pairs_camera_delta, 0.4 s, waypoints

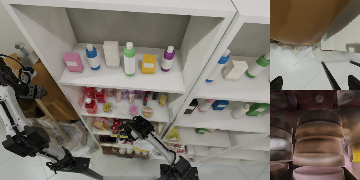R -29 336 1317, -5 -3 100, 99 14 5, 66. L -508 13 770, 4 11 99, 100 7 -5, 94. Camera 1315, 2 -57 -82

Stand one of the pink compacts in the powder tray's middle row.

R: position x=+2 y=+2 z=+3 rotation rx=-0.9 ry=+0.7 rz=-0.5 grip=-3 | L: position x=+0 y=+0 z=+0
